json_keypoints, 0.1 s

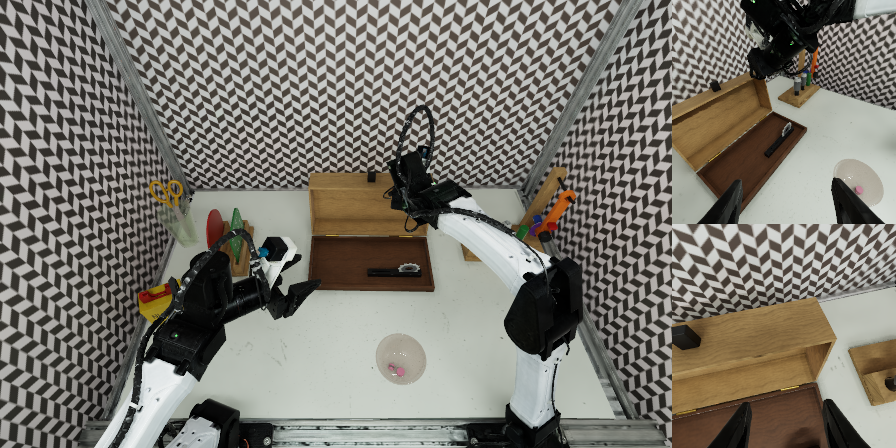R 497 -124 239, 76 -17 -63, -22 -98 0, 50. L 236 125 305, 56 -79 -26, -82 -58 -1, 64. Camera -119 57 879, 63 1 -77, 0 -100 -2
{"right": {"points": [406.3, -103.9, 314.8, 504.6, -89.6, 239.0, 489.5, -158.0, 238.9]}, "left": {"points": [168.1, 219.5, 336.0, 201.2, 100.7, 304.8, 270.0, 149.5, 306.0]}}

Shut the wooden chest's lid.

{"right": {"points": [427.1, -59.6, 309.8, 534.1, -34.4, 250.1, 527.1, -104.4, 249.5]}, "left": {"points": [168.1, 219.3, 335.8, 201.0, 100.4, 304.5, 270.1, 149.4, 305.7]}}
